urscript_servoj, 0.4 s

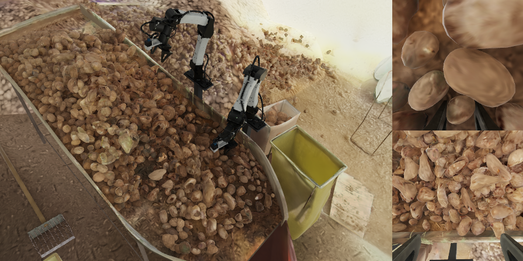R joints -13 76 98 -83 -6 -10, 275 -276 312, 48 -1 -87, -2 -100 0, 94. L joints 18 91 43 -25 7 22, 296 308 16, 33 -2 -94, -8 -100 -1, 32. Camera 1114 997 1516, -42 -47 -78, -75 66 0
servoj([-0.2352, 1.3348, 1.7181, -1.4566, -0.1072, -0.1817]) # right
rq_move(0) # right
servoj([0.3217, 1.5813, 0.7535, -0.4352, 0.1219, 0.3868]) # left
rq_move(168) # left

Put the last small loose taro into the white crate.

servoj([0.3229, 1.5813, 0.7570, -0.4452, 0.1273, 0.3903]) # left
rq_move(255) # left
